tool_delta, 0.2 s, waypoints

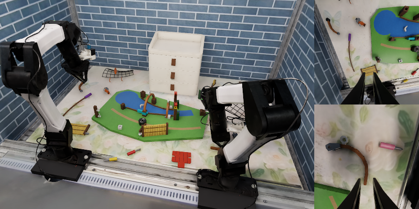R 258 655 591, 27 96 2, -9 5 -99, 26. L -323 496 818, 12 97 22, 89 0 -46, 18. Camera 704, 0 62 79, 100 0 0

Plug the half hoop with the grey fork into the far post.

R499500500500500500501 L501501500500501499499
